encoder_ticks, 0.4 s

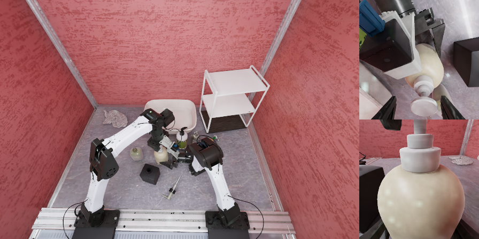R joints 28 137 45 85 -56 -6, 314 18 38, 11 99 -8, 99 -11 0, 77. L joints -41 124 121 -84 -1 78, 324 26 147, 4 -1 -100, -87 48 -4, 59. Camera -110 -89 898, 64 1 -77, 1 -100 0
2369,3609,2555,3015,1413,1982,77,1578,3463,3422,1091,2034,2934,59

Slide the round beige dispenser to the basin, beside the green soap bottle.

2416,3633,2632,2980,1595,2015,36,1612,3366,3389,1115,2050,2737,37
